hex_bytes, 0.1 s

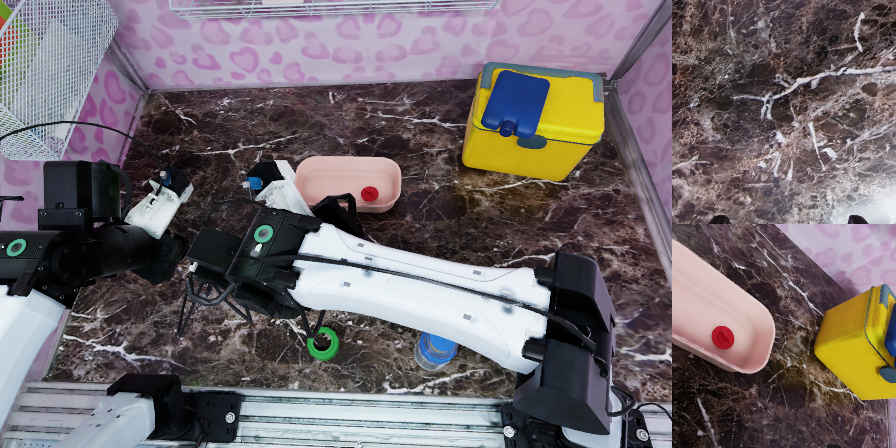R -33 469 269, 29 50 82, 73 -67 14, 28. L -301 524 253, 1 87 49, 87 23 -44, 51. Camera 699, -7 88 46, 100 8 0

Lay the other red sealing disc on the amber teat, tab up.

8067FE7FE8067FB7FCB49800800800800800800705
